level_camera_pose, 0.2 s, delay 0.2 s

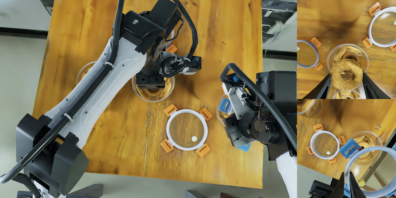R 210 639 91, -7 98 20, 94 0 35, 8. L 22 664 221, 18 98 1, -2 2 -100, 58. Camera 782, 1 97 23, 100 -1 0
R553660273493598520594500535008 L505666305518598501498502400058

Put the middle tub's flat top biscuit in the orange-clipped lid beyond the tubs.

R553660273493598520594500535000 L505664324525595518548504412054
